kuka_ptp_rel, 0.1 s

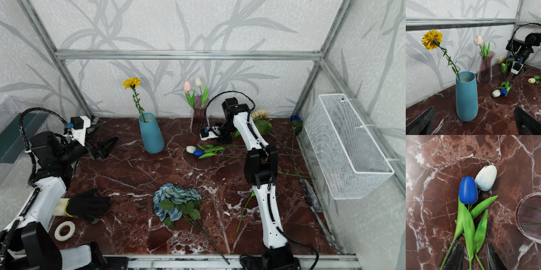R joints 13 148 145 -76 -26 -93, 504 -116 85, 5 47 -88, 94 27 19, 24. L joints 19 73 49 13 58 8, 378 282 299, 76 -64 -10, -65 -76 2, 94. Camera -115 -63 885, 64 0 -77, 0 -100 0

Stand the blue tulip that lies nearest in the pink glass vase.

R: PTP_REL {A1 0.01, A2 0.17, A3 0.27, A4 -0.29, A5 0.06, A6 0.15}
R: GRIP(23.4)
L: GRIP(94.8)
